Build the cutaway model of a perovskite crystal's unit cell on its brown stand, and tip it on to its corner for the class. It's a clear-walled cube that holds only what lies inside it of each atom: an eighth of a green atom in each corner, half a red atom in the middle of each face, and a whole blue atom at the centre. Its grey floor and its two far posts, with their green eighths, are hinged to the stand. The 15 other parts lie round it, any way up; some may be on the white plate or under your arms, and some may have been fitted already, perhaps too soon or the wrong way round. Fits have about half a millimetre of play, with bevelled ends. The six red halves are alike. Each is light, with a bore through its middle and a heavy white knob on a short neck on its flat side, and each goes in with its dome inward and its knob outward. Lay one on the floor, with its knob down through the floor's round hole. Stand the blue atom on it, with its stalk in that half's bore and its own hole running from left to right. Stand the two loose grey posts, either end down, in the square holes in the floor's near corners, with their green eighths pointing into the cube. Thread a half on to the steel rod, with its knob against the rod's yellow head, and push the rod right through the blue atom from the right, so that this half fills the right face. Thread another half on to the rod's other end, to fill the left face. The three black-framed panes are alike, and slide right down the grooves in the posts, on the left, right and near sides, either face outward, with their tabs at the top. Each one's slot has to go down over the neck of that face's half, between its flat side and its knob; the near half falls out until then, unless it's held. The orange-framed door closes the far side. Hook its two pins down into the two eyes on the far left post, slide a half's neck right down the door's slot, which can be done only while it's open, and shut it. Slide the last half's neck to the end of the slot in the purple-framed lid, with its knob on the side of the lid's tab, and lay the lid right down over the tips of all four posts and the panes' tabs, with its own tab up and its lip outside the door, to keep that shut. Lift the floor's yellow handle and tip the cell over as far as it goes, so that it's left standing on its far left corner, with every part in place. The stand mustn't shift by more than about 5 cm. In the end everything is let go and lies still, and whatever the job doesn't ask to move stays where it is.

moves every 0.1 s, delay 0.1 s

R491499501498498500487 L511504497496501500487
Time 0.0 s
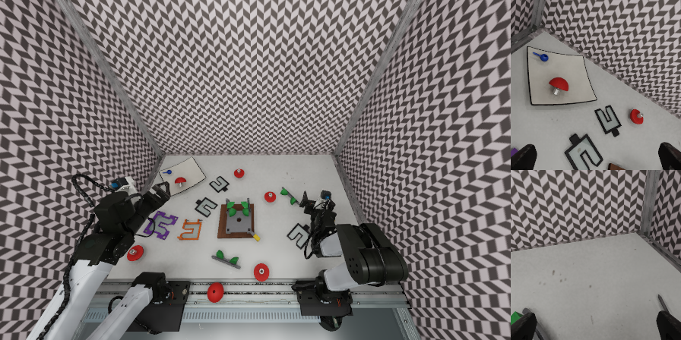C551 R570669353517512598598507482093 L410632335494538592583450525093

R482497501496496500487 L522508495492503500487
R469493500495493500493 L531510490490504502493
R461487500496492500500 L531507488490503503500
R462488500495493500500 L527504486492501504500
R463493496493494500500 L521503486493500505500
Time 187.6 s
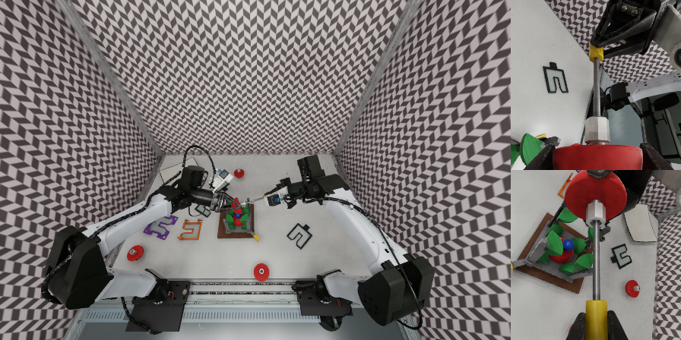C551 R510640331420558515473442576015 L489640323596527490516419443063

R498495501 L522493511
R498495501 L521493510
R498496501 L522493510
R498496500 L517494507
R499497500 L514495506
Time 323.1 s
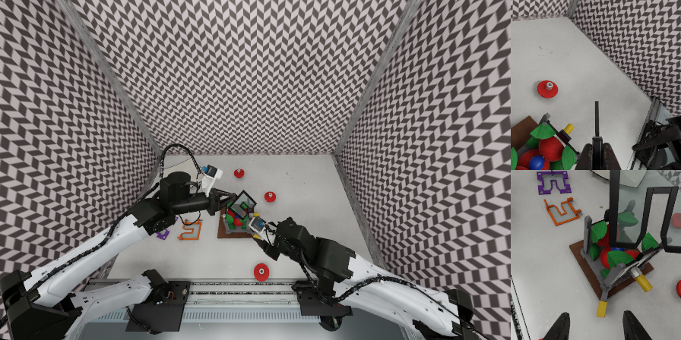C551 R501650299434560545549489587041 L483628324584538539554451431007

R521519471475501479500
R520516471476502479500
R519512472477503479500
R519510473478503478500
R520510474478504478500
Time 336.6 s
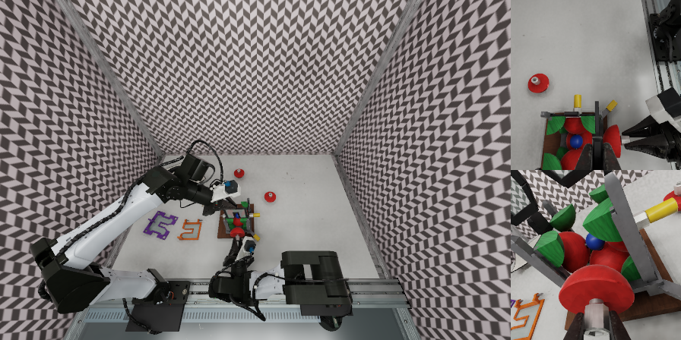C551 R481678305486521597588548502018 L483634317574568502501502400007

R498498500
hold
hold
hold
hold
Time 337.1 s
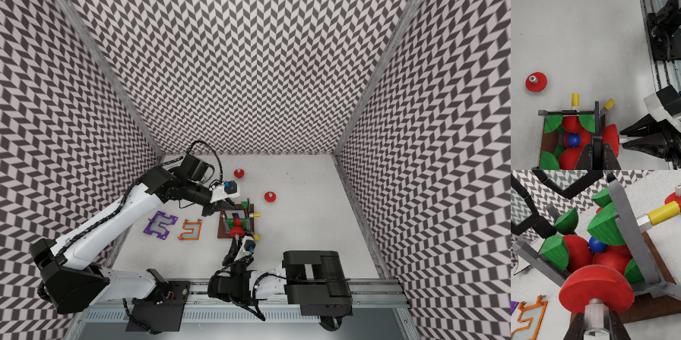C551 R481677305486520597587549502018 L482635316573568501501501400007

hold
hold
hold
R500501500500500502490
R500502501
R500502503
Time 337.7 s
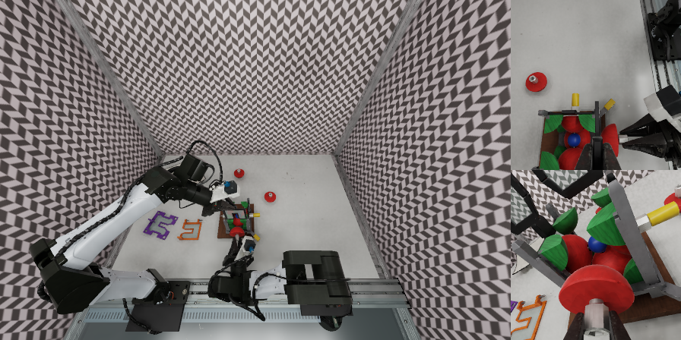C551 R481677305486520597587549502018 L482635316573568501501501400007

R501502506
R501503507
R502505507
R501506508
R501507508
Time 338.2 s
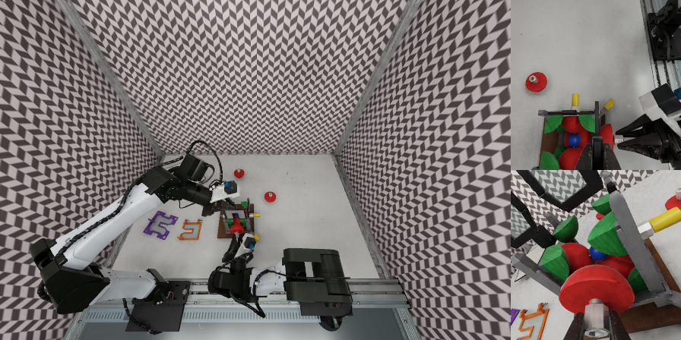C551 R481676308487519597586551501018 L482635316573568501501501400007

R500507510
R499507509499497499490
R498508509499497499490
R498508508499497499490
R499508507499498498490
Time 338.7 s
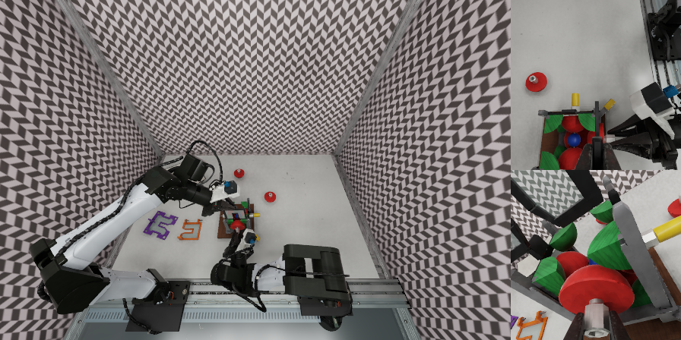C551 R481675312487519597586551502018 L482635316573568501501501400007

R500508509
R500508511
R500507510
R500506507
R500505504
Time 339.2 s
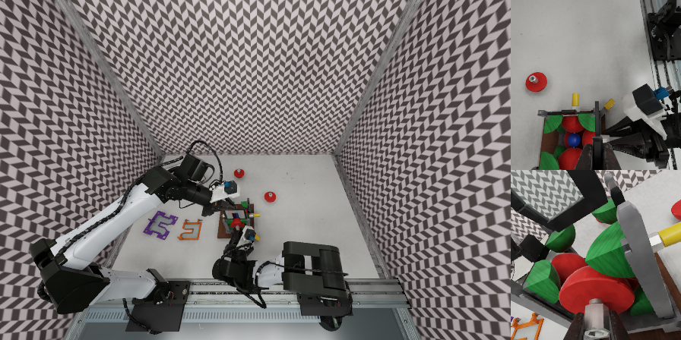C551 R481676314486520597587549502018 L482635316573568501501501400007

R500505503
R500505503
R500505503
R500505502
R500504502
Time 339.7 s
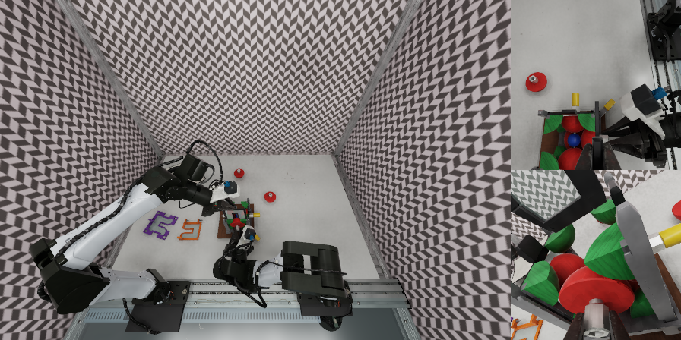C551 R481676315486520597587550502018 L482635316573568501501501400007

R500504500
R500504499
R500503499
R500503499
R500503499
